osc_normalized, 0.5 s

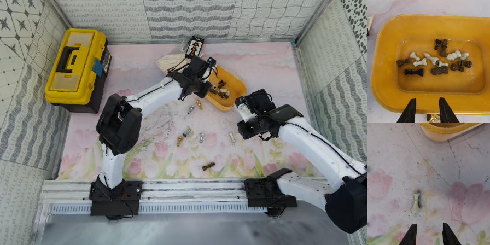R 220 -206 94, 21 12 -97, 41 -91 -3, 30. L 420 -56 98, 46 -40 -80, -65 -76 0, 27. Camera -36 24 838, 36 1 -93, -1 -100 -2

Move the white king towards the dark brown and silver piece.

[-0.057, 0.104, -0.143, -0.022, 0.035, -0.036, 0.28, -0.157, 0.344, 0.010, 0.001, 0.006, 0.059, 0.36]
